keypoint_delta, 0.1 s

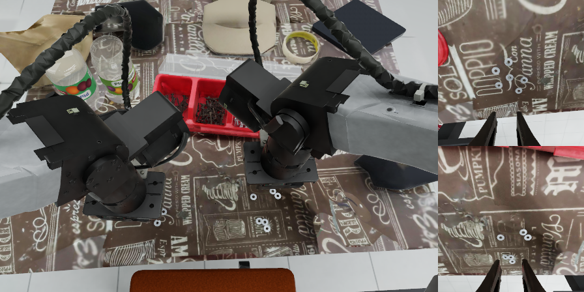R 95 490 169, -1 100 2, 100 1 6, 25. L -115 487 120, 0 100 2, 100 0 -6, 24. Camera 559, 2 90 43, 100 -2 0

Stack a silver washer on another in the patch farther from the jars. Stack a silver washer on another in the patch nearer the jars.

R492518494508501495499500494 L507520495492501494501500492
